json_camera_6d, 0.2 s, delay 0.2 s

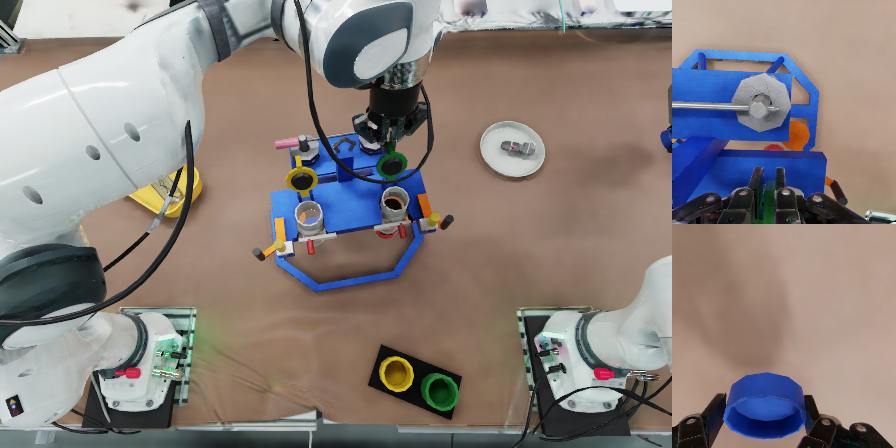R 930 -233 976, 17 35 92, 25 -92 31, 64. L 98 -147 657, 7 40 92, 98 -21 2, 10. Camera 934, -2 -33 -94
{"right": {"position": [0.930, -0.233, 0.976], "rotation": [-0.953, -0.177, 0.245, 0.250, -0.918, 0.308], "gripper": 0.064}, "left": {"position": [0.098, -0.147, 0.657], "rotation": [-0.202, -0.893, 0.403, 0.977, -0.211, 0.022], "gripper": 0.010}}

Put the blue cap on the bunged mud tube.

{"right": {"position": [0.884, -0.224, 0.965], "rotation": [-0.952, -0.245, -0.182, 0.180, -0.933, 0.312], "gripper": 0.024}, "left": {"position": [0.099, -0.144, 0.667], "rotation": [-0.169, -0.882, 0.440, 0.985, -0.171, 0.035], "gripper": 0.000}}
